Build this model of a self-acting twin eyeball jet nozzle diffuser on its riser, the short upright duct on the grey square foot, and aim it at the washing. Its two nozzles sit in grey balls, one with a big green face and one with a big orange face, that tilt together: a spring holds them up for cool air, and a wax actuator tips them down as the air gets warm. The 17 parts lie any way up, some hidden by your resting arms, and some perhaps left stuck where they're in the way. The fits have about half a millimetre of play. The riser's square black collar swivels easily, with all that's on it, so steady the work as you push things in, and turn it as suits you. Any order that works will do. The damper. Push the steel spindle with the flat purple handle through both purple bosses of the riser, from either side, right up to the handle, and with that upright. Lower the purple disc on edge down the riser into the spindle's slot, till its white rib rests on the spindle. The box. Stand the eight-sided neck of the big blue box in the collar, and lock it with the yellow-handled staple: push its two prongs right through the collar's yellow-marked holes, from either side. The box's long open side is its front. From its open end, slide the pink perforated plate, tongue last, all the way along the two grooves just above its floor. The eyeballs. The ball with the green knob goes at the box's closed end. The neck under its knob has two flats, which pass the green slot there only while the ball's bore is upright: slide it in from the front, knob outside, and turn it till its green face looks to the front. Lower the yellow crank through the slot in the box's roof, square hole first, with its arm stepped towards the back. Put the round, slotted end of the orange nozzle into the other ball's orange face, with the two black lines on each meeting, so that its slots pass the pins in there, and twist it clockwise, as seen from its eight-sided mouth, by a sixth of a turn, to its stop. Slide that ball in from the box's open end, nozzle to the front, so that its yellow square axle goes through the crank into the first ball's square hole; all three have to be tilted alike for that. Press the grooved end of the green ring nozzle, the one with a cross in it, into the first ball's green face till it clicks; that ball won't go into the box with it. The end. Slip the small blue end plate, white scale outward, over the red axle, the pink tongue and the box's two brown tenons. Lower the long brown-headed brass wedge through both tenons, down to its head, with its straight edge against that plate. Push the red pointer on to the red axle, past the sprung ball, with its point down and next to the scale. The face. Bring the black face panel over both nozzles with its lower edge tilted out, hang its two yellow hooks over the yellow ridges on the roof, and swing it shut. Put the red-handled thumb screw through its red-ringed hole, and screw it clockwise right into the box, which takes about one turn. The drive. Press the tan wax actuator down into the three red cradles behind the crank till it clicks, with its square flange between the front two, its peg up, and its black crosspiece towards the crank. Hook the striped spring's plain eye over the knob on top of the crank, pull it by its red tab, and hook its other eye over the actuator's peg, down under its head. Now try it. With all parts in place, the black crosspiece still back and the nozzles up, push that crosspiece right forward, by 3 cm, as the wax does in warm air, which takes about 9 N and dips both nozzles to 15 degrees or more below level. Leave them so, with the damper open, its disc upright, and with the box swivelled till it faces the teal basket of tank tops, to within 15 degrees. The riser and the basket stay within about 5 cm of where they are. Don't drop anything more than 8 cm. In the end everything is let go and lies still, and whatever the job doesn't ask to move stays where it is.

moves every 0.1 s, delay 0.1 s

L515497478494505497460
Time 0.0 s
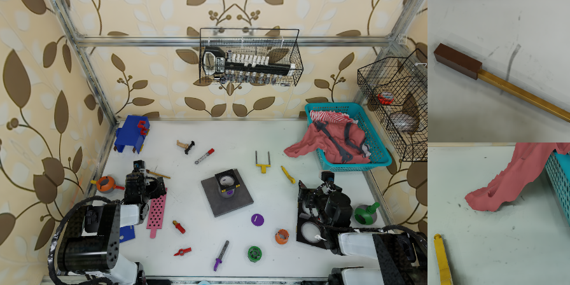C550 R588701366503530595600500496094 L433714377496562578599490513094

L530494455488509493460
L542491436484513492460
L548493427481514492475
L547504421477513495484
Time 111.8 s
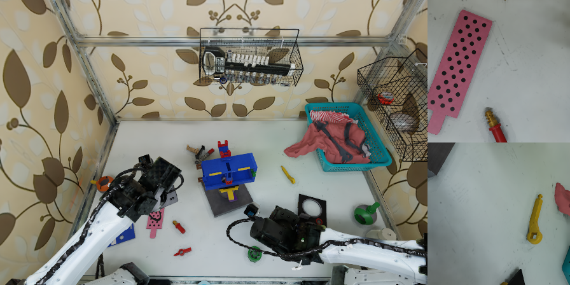C550 R545695336507553584542422546021 L454669339493587549595490530026

R424503513540492503500 L455512510495538509500
R436506511533495508500 L465510516498540507500
R446513508528497510500 L473508520500540505500
R460513504522499510500 L487506520502536503500
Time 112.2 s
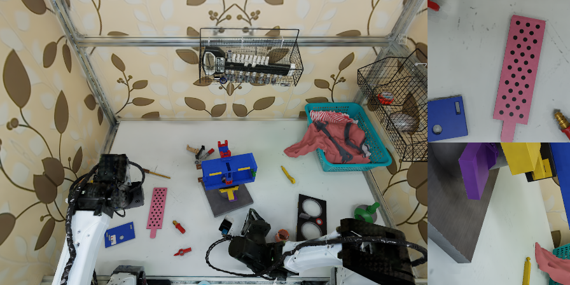C550 R526704339498529596531409528021 L433671339495589545599499513026

R472511502517500509500 L495504518503530502500
R484507498510499507500 L503501516504522500500
R494495498506500506500 L506498513505516500500
R501492499504502504500 L506497512505510499500
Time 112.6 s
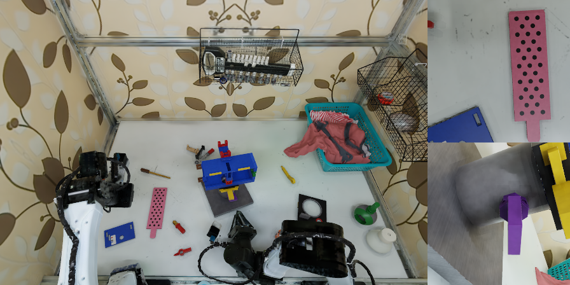C550 R517710340494514599536408515021 L429673341503590543600501490026

R502494499503502503500 L505497512504507499500
R503497499502502501500 L504497512504505499500
R503498499 L503497511504504499500
R503500499 L503498510504503499500
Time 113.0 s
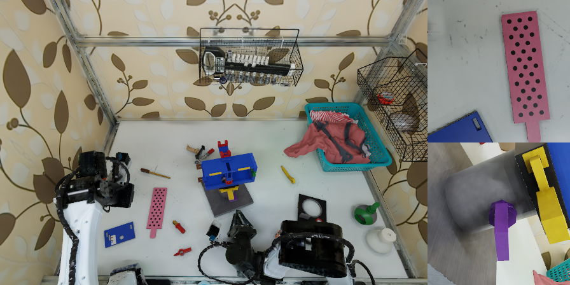C550 R516708340494512599539409513021 L430673342506590544599501485026

R502501499 L502498507503502499500
R501501499 L501499504
hold
hold
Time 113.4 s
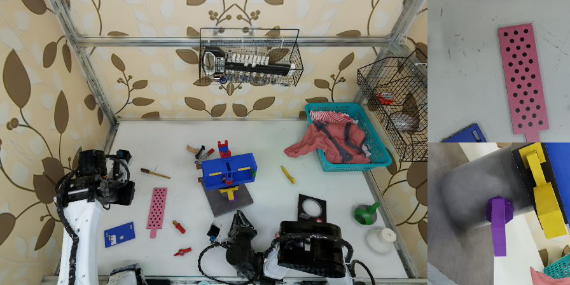C550 R517708340496511599538408512021 L431672344508588546598501483026

hold
hold
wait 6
R499502513500500499500
R498503527500500498500
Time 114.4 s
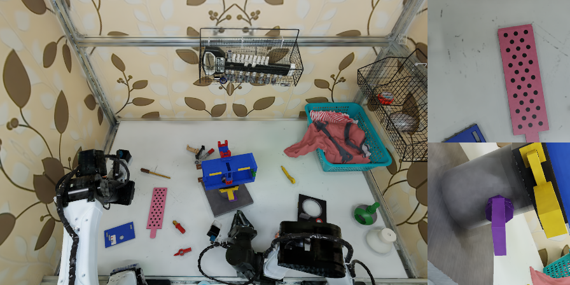C550 R517708340496511599538408512021 L431672344508588547598500483026

R496503533
R494500535501499500500
R491499526501496500500
R489498522501496501500
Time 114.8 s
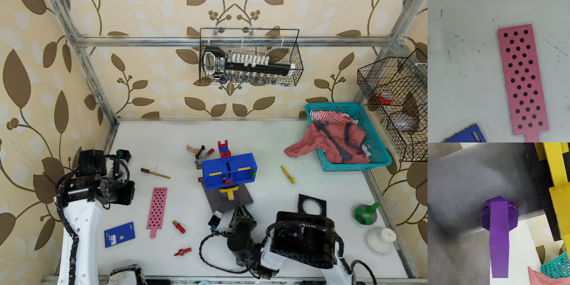C550 R519710349500512599535407511021 L431672344508588547598500483026

R488496516501496502500
R489496512501496503500
R492496508501497503500
R494497506501497502500
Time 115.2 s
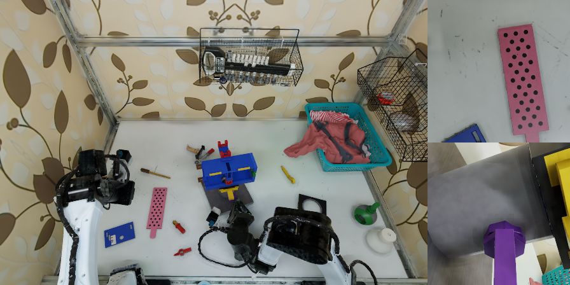C550 R517710353498512599534407512021 L431672344508588547598500483026

R494497505501498502500
R495497504501498502500
R495497504501498502500
R496497504
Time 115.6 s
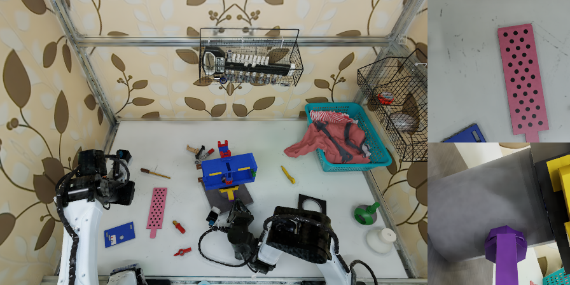C550 R517710353497512599534407512021 L431672344508588546598500483026

R497498503
R498499501
hold
hold
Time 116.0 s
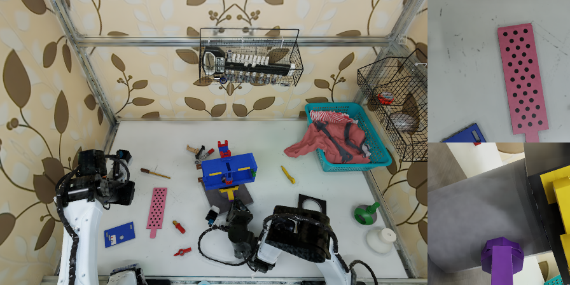C550 R516709354495511599536407512021 L431672344508588546598500483026

R500500500500500500486
R500500500500501500486
R500500500500501500493
hold
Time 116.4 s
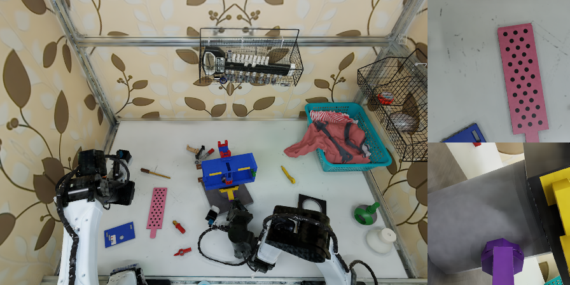C550 R516709354495511599536407512009 L431672344508588546598500483026

hold
hold
hold
hold
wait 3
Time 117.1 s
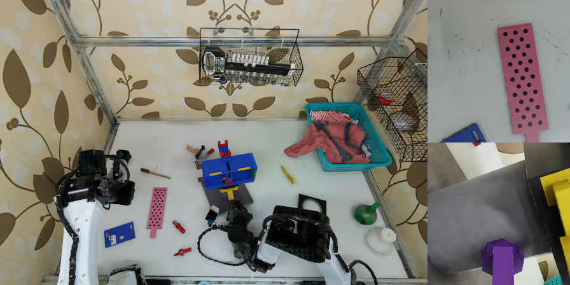C550 R516709354495511599535407512009 L431672344508588546598500483026

R501501500498500507500
R500501500495500515500
R500502500493500520500
R499502500491499523500
R499502499491498524500
